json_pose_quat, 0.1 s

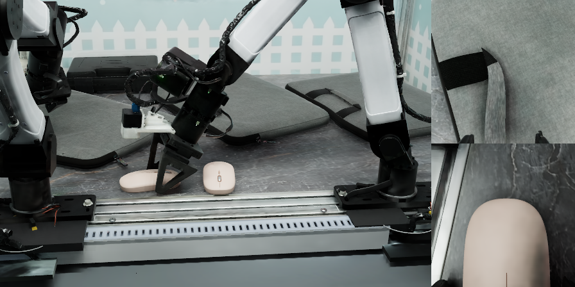R 93 102 19, -11 54 -83, 99 17 -1, 78. L 275 343 88, 56 29 -78, 45 -89 -1, 44. Camera -865 74 502, 91 -7 -40, -8 -100 0
{"right": {"position": [0.093, 0.102, 0.019], "rotation": [0.224, -0.618, -0.732, -0.180], "gripper": 0.078}, "left": {"position": [0.275, 0.343, 0.088], "rotation": [0.081, -0.918, -0.216, -0.322], "gripper": 0.044}}

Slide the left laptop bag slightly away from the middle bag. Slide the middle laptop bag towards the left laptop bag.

{"right": {"position": [0.101, 0.091, 0.059], "rotation": [0.221, -0.625, -0.725, -0.186]}, "left": {"gripper": 0.045}}
